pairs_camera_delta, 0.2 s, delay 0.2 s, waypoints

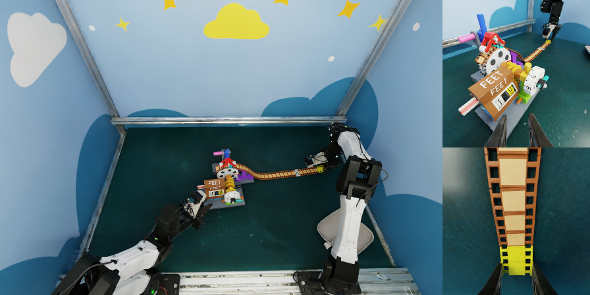R 493 94 1072, 2 62 79, -15 -77 61, 34. L -55 208 834, 66 -36 66, 72 56 -41, 24. Camera 906, 2 -63 -78

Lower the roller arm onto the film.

R: position x=-14 y=+4 z=-1 rotation rx=-0.6 ry=-1.1 rz=+0.4 grip=-34 | L: position x=+0 y=+0 z=+0 rotation rx=-0.4 ry=+0.1 rz=-0.1 grip=-1
